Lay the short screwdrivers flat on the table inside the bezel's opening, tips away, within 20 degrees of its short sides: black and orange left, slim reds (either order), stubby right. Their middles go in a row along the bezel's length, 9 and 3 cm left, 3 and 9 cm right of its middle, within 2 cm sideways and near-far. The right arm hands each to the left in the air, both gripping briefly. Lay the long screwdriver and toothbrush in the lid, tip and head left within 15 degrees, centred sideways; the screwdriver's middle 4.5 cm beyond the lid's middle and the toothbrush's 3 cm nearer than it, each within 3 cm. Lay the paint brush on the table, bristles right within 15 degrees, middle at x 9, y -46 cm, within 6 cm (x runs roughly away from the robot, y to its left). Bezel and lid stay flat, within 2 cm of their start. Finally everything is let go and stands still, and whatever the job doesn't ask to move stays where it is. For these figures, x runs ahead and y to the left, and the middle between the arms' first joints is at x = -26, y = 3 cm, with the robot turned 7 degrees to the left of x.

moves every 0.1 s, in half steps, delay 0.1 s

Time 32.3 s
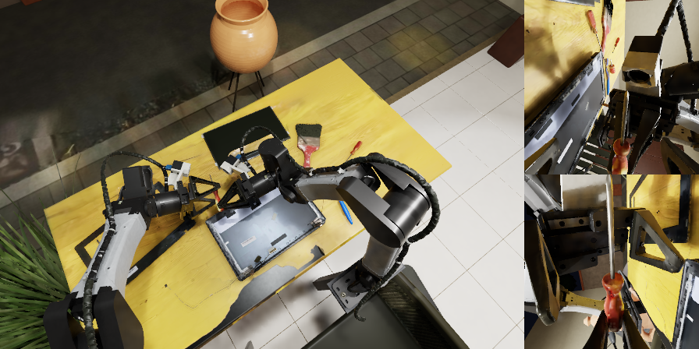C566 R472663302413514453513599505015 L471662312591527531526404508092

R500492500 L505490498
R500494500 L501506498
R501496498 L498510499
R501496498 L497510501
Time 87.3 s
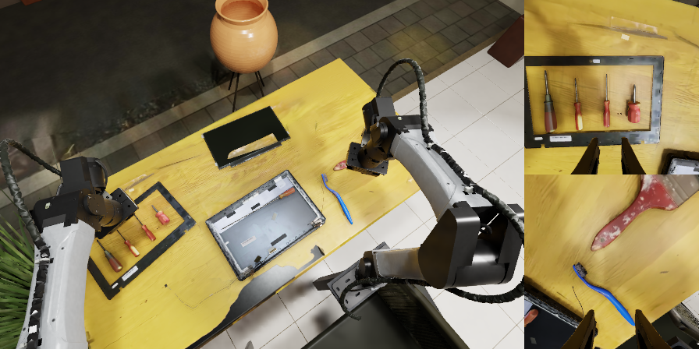C566 R564672330498599516599504485037 L412664298483595524571495570022

R477556440524418485500
R487570457524424485500
R494568481510444489500
R496560495498462492500
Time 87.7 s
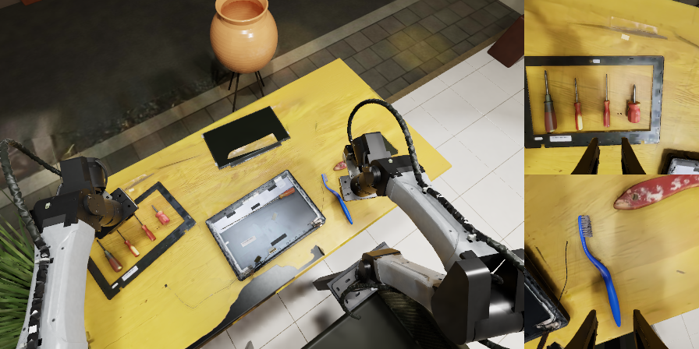C566 R562683317498598519597498522035 L412664298483595524571495570022

R496542507493478496500
R497536501490486497500
R497522496494492499500
R497512496497494501500
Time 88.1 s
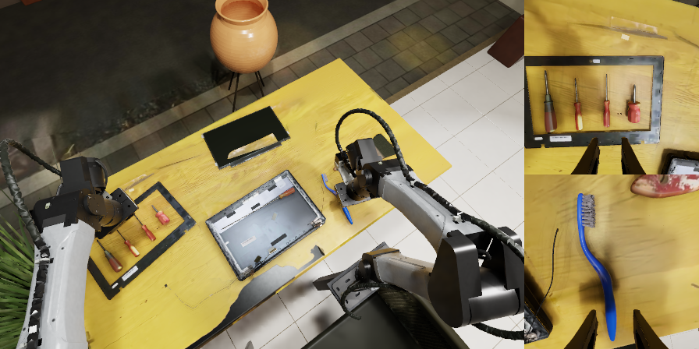C566 R562689318500599514595496530035 L412664298483595524571495570022

R496506498
R496504498
R496504495
R496504495
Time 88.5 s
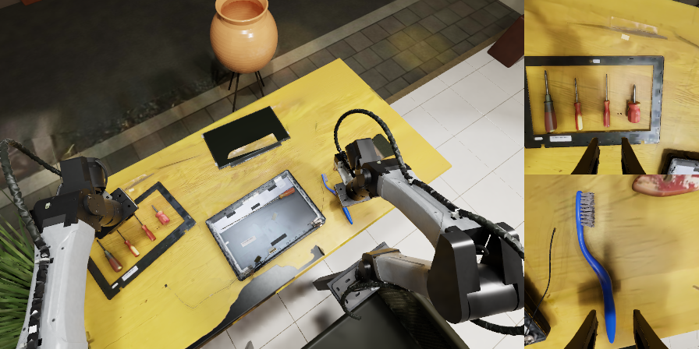C566 R562689318500599514595496530035 L412664298483595524571495570022

R496504495
R497504496
R496502498
hold
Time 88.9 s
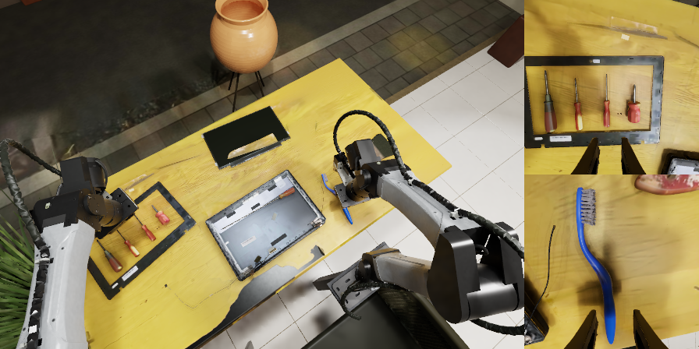C566 R562690318500599513595496531035 L412664298483595524571495570022

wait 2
R498514492493498501500
R499528486484496501500
R500538479478496499500
R501540476476498499500
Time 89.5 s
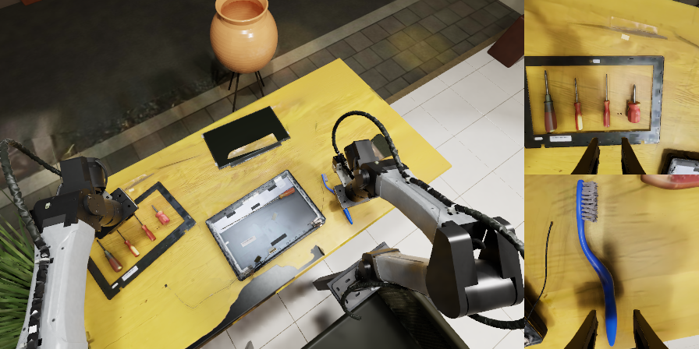C566 R562693316500600507594498533035 L412664298483595524571495570022

R504532480481498497500
R503528481483500498500
R504524484486500497500
R504520484488500498500
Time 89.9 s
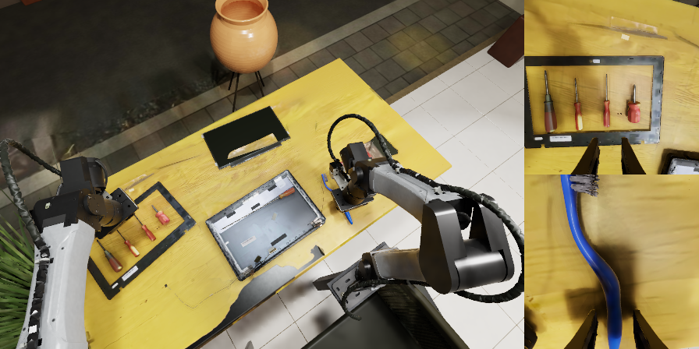C566 R562697314501600499594499534035 L412664298483595524571495570022

R503516486489500499500
R503514486489500499500
R503510490494502499488
R502506492496502500488
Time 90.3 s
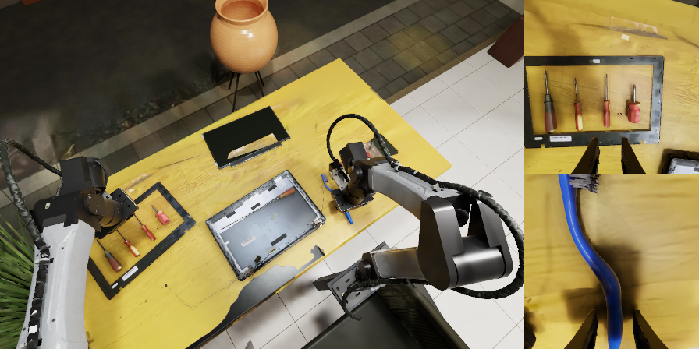C566 R562697314501600498594500534029 L412664298483595524571495570022

R504506493496502500479
R503506490496502500485
R503506490496502500493
R503506490
